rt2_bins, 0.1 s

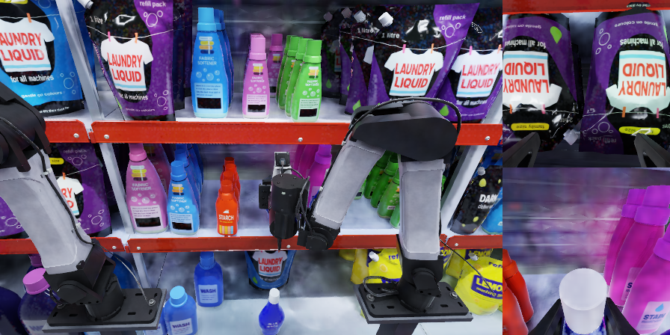R 255 -56 154, 100 -7 -1, -7 -100 3, 39. L 110 588 225, 83 -1 -56, 2 100 0, 92. Camera -326 40 519, 87 -3 -49, -3 -100 1

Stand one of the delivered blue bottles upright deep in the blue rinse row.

0 135 127 126 127 128 125 255 128 128 128 128 128 128 0
